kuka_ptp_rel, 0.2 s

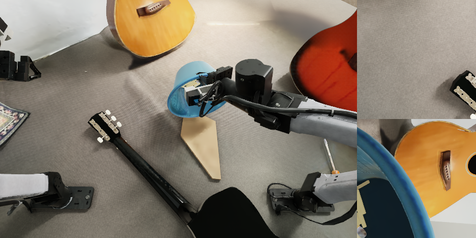R joints 51 83 59 6 10 -75, 312 -57 267, 72 63 -30, 36 4 93, 7. L joints 12 77 99 -84 6 12, 277 446 313, 47 1 -88, -1 -100 -2, 92. Camera -84 5 707, 49 1 -87, 1 -100 0

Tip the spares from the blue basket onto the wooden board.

R: PTP_REL {A1 0.56, A2 -1.14, A3 -2.00, A4 2.02, A5 0.50, A6 -0.84}
R: GRIP(0.0)
